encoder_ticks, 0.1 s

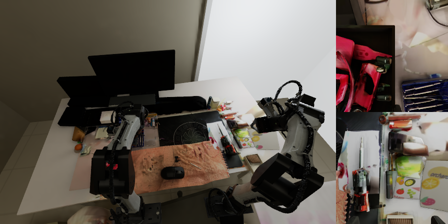R joints -44 88 87 -69 -22 -45, 286 -396 217, 49 5 -87, 9 -100 -1, 67. L joints -6 99 76 -67 -28 -89, 319 257 116, 6 46 -88, 99 -12 1, 2. Camera -49 63 804, 62 -4 -79, -9 -100 -2
1550,3049,3035,1266,1797,1539,67,1982,3169,2918,1286,1729,1039,2

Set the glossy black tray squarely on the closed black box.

1550,3049,3035,1266,1797,1539,66,2076,3154,2917,1230,1690,981,0
